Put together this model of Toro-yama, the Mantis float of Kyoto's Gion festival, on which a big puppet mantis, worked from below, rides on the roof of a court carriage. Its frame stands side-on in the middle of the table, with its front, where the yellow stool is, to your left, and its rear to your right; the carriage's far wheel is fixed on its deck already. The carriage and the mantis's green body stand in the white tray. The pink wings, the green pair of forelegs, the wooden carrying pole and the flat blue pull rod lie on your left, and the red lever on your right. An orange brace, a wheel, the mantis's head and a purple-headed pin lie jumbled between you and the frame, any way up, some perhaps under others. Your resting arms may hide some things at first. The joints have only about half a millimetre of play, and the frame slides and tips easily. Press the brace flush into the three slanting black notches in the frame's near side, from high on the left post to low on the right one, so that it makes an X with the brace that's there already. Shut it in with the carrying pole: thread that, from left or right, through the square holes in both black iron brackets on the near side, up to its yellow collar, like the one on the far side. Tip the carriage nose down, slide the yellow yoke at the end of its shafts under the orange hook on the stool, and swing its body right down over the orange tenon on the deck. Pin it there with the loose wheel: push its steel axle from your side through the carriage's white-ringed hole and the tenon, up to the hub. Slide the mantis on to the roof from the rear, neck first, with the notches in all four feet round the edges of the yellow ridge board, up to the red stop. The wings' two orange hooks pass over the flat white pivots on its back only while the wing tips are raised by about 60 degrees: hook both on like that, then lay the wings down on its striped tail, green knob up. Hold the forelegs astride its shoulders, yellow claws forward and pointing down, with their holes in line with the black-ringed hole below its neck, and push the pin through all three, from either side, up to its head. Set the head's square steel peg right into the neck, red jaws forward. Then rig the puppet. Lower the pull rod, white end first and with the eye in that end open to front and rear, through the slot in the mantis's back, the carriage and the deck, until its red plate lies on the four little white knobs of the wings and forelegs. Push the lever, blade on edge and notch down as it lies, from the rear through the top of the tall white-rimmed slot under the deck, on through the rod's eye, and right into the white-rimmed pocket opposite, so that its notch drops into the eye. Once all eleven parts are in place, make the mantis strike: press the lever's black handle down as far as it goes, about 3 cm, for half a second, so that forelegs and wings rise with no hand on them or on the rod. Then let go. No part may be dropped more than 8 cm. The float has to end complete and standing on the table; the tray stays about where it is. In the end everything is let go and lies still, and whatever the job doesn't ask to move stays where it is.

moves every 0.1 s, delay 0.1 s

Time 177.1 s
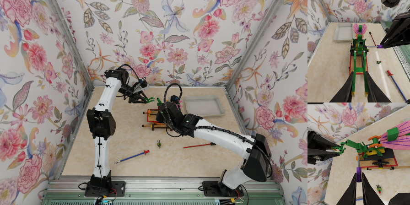C550 R511662370468557576587550500010 L493661387581558490492494401025

L504492500506499499490
L506491501506499499490
L508493502504499499490
L509496501
L510496500
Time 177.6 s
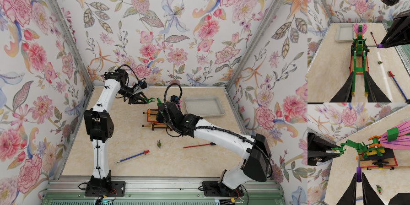C550 R511662370468557576587550500010 L493661387581558494494498400025

L512495499
L513495498
L514495498
L515495498
L516496498
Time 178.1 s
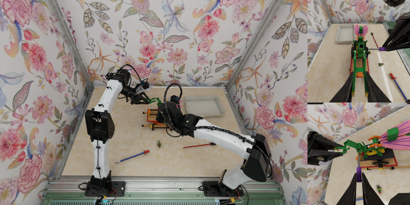C550 R511662370468557576587550500010 L496661387581558494494498400025

L515496499
L514496499
L511495500
L510496500
L509497500
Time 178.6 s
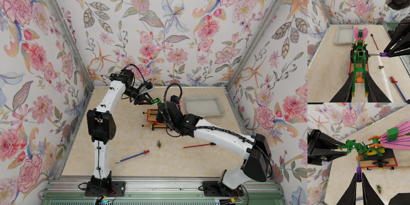C550 R511662370468557576587550500010 L501662387582557493494497400025

L507499500
L506501500
L504500500
L503497500503500501490
L503495500503500501490
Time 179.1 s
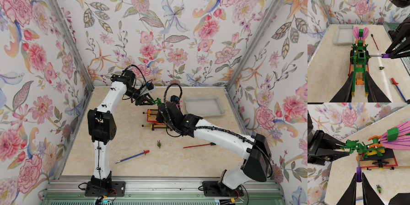C550 R511662370468557576587550500010 L502663387582557493494497400025

L503495499503501501490
L503495499503501501490
L503495499503501501490
L503495499503500501490
L502495500503500501490
L501497501
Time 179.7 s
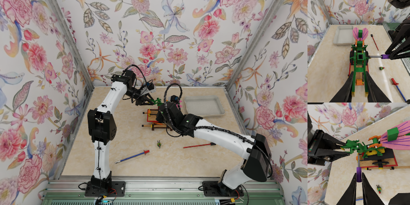C550 R511662370468557576587550500010 L503662386582557493493498400025

L499500502
L498503503
L499502502
L499502502
L499501502
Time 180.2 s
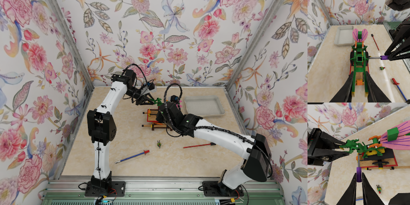C550 R511662370468557576587550500010 L503662386581558494493500400025

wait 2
L500502500
L501503500
L501504500
L501505500
L500506499
L500508499
L500508498
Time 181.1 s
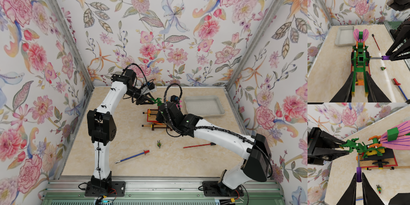C550 R511662370468557576587550500010 L503661387582558495494501400025

L500506498
L500504498
L500504498
L500504498
L500504498
L500504498
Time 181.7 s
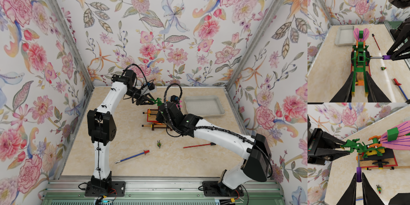C550 R511662370468557576587550500010 L503662387582558495494501400025

L500504498
L500504498
L499504498
L499503498
L499503498
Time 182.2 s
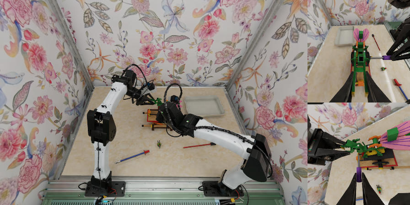C550 R511662370468557576587550500010 L503662387582557495494501400025

L499503498
L499503498
L499503499
L499503499
L499503500
L499502500
L499502500
L499502500
L500502500
L500502500
L500502500
L499502500
L499502500
L500501499
L500500498
L500501497
L500501496
L500502497
L500503498
L500504499
L500504499
L500504500
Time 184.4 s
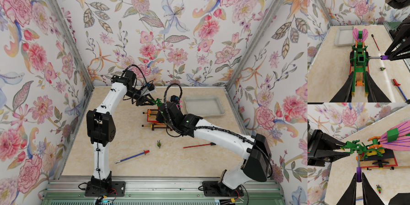C550 R511662370468557576587550500010 L503662386582557495493501400025

L500504500
L500504500
L500504500
L500504500
L500504500
L500504500
L500504500
L500502499
L500499499501499501490
hold
L500499498502499502490
L502494499
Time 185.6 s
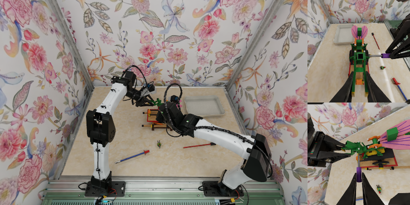C550 R511662370468557576587550500010 L502665385580560495495499400025

L504487500504501497490
L505483500504501495490
L506482500504501494490
L506482500504501494490
L506482500504501494490
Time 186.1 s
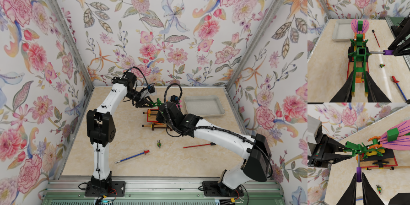C550 R511662370468557576587550500010 L501667385578562495495498400025

L505484500504501494490
L504487500503501495490
L503492500502501497490
L501498500
hold
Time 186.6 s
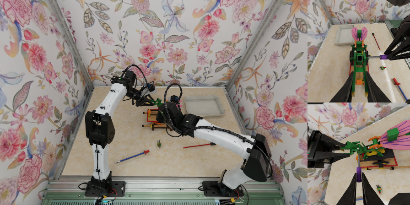C550 R511662370468557576587550500010 L503662385581559497495502400025

hold
hold
L500502501
L499502501
L499502501
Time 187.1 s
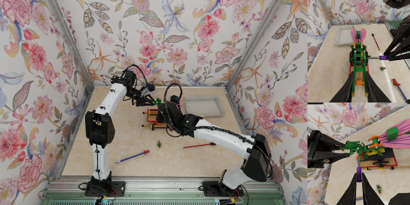C550 R511662370468557576587550500010 L503662385581558497494502400025

L500502501499498501490
L500501501499497501490
L500501502499497501490
hold
L498501501
L498501501
L498501501
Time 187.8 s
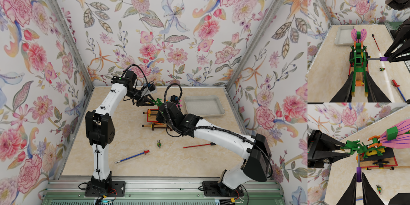C550 R511662370468557576587550500010 L504662385582558497496501400025

L498501501
L498501501
L498501501
L498502501
L499502501
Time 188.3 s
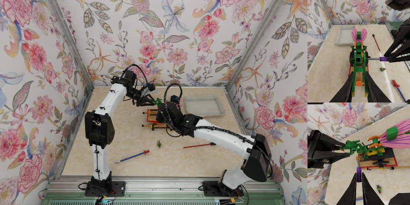C550 R511662370468557576587550500010 L503662385581558498497501400025

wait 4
L499500501
L498500502499499500490
L498500503
L499500502498500500490
L499500502
L499500502
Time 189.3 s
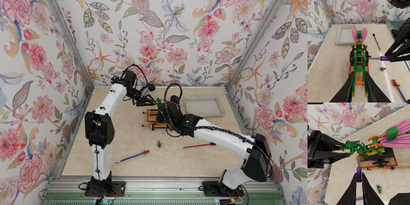C550 R511662370468557576587550500010 L503662385581559498497501400025

L499502502
L499503502
L500504502
L500506503
L500507502
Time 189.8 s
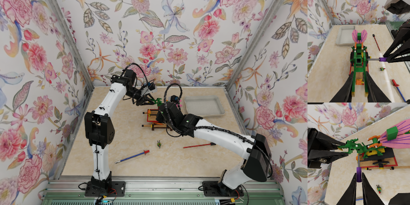C550 R511662370468557576587550500010 L503660385581559498497501400025

L499506502
hold
hold
L501498500
L501498500
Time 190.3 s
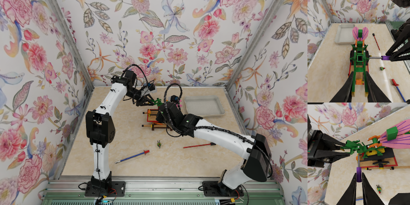C550 R511662370468557576587550500010 L503662386581559497497499400025

L501498500
L501498500
L501498500
L501498500
L501498500
L501498500
L501498500
L501498500
hold
L501501500
L501503500500501499490
L500504500
L500504500
L500504500
L500505500
L499505500
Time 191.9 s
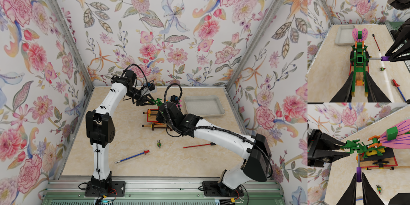C550 R511662370468557576587550500010 L503662386581558497496500400025

L499505500
L499505500
L499505500
L499505500
L499505499
L500504499
L500503500
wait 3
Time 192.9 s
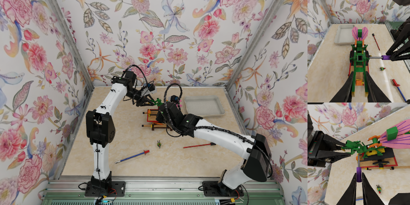C550 R511662370468557576587550500010 L503663386581558496496499400025

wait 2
L500502500
L500505500
L500506500
L502505499
L505503499
L506502499
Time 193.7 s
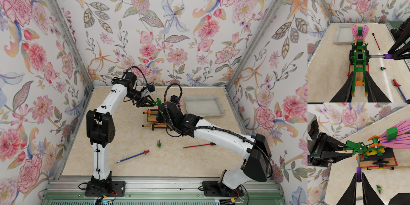C550 R511662370468557576587550500010 L503666386581558496496498400025

L507500499
L506497499
L505497498
L504497498
L503497498
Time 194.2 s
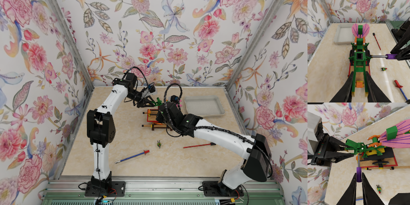C550 R511662370468557576587550500010 L504667386581558496496499400025

L503496498
L503496498
L503496498
L501497498
L500497499
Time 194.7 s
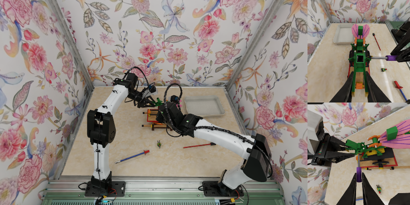C550 R511662370468557576587550500010 L505667386582558496496498400025

L499497499
L499495499
L499495499
L499496499
L499496499
L499498500
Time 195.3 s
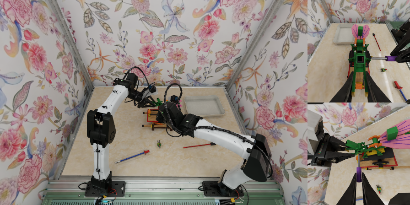C550 R511662370468557576587550500010 L505666386582558496497499400025

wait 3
R500500502
R500500503
R500500504
R500500505
R500500507
R499500507
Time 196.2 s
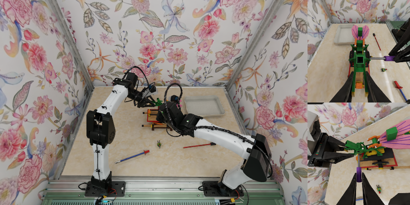C550 R511662370468557576587550499010 L505666386581558497497500400025

R498500506
R497500505
R497500504
R497500504
R497500504
R497500504
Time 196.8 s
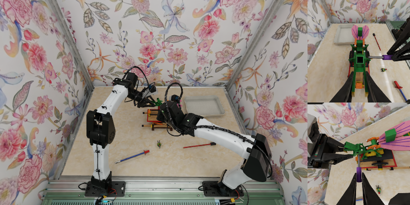C550 R512662371468557576587550499010 L505666386581558497497499400025

R497500503
R498499502
R499498501
R499498501
hold
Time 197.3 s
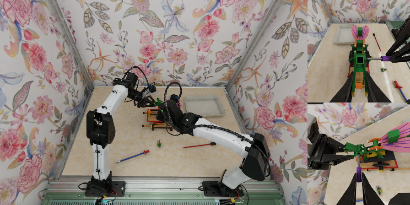C550 R511662372468557576587549500010 L505666386581558497497499400025

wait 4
R500501501
R500500502
R500500502
R500500503501499499491
hold
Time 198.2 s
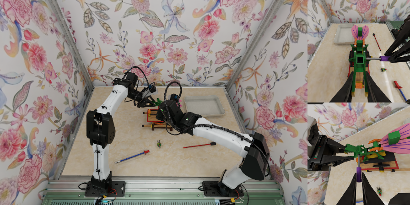C550 R511662372468556576587550500010 L504666386581558497497499400025

hold
hold
hold
hold
R500500501500500500509
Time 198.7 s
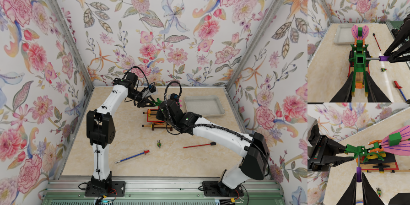C550 R511662373468556576587549501010 L504666386581558497497499400025

R500500502
R500500503
R500499504
R500498505
R500498506
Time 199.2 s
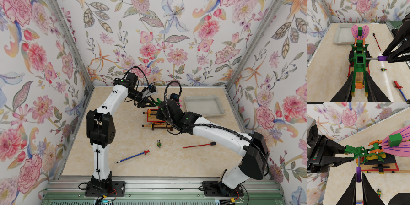C550 R511662374468556576587549501010 L505666386581558497497499400025

R500498507
R500498508
R500499509
R500499510
R500499510
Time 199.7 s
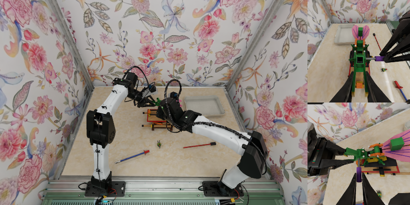C550 R511662376468556576587549501010 L504666386581558497497500400025

R500499508
R500499507
R500499507
R500499508
R500499508
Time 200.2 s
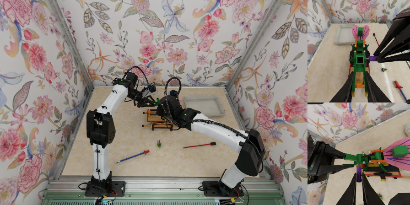C550 R511662379468556576587549501010 L504666386581558497497500400025

R500499506
R500499503
hold
hold
L500501499499500500516
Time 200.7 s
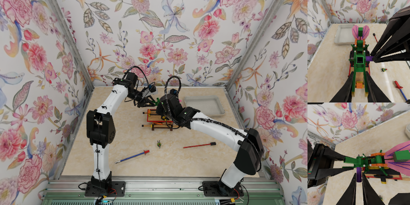C550 R511662381468556576587549501010 L504666386581558497497500400025

L500501500500500500516
L500501500500500500512
hold
hold
hold
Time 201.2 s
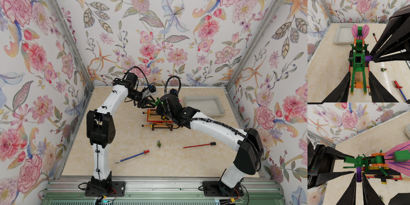C550 R511662381468556576587549501010 L504666386581558497497499400039

L490492501
L479485502
R500500499500500500516 L470477496502500499500
R500501499500500500516 L462472492503500498500
R500501499500500500510 L472479489502501497500
L476472479504502496500
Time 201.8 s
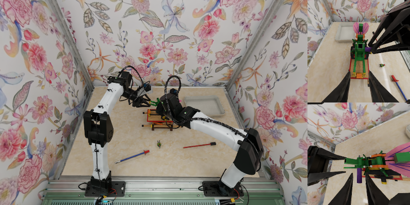C550 R511662381468556576587549501025 L496664386581559497498498400039

R500502499 L477465471507503494500
R500502499 L472460464509503492500
L477465472508502493500
L480470470507501493500
L483476465506501494500
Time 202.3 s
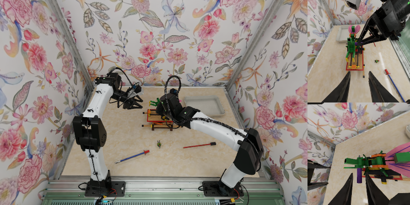C550 R511662381468556576587549501025 L486657378583556499497504400039

R501502499 L480476459506500493500
R501502499 L484475470507500494500
R503498492 L490479467502498497500
R505493486 L497488461496498500500
R507490482 L497494456492497502500
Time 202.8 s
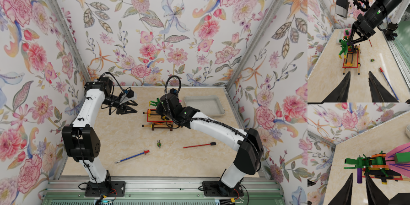C550 R511662381468556576587549501025 L480653366585553502497508400039

R518487478499500498500 L500498457487495506500
R529487476497500496500 L503504459483494510500
R541497479494500492515 L506510464480493512500
R547507482492499489515 L506512470480493513500
R547516485490498487508 L504511477482493512500
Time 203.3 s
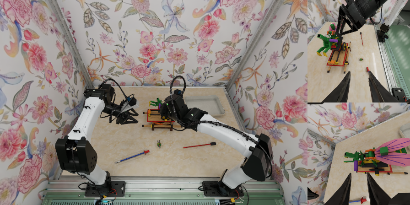C550 R518658375468558575588547501036 L483654352581558495500491400039

R548521485489497485500 L503511479483493512500
R546520483489496485500 L503511479483493512500
R545518482489495486500 L504510480484493512500
R545517482489495487500 L503510480485492512500
R545518481488494487500 L503510480485491513500
